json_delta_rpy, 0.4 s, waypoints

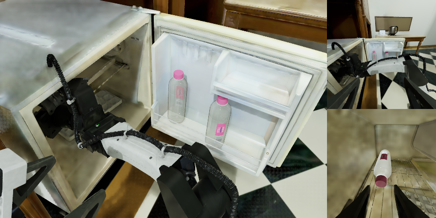R 304 391 309, 21 97 -14, 98 -21 1, 50. L 52 141 454, 91 -42 -4, -42 -91 0, 91. Camera -99 -4 744, 72 11 -69, 14 -99 0

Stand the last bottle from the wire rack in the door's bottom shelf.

{"right": {"position": {"x": 6.3, "y": 32.5, "z": -10.1}, "rotation": {"roll": -1.7, "pitch": 1.2, "yaw": -0.3}}, "left": {"position": {"x": -0.1, "y": 0.2, "z": 0.0}, "rotation": {"roll": 0.0, "pitch": 0.0, "yaw": 0.1}, "grip": 0.98}}
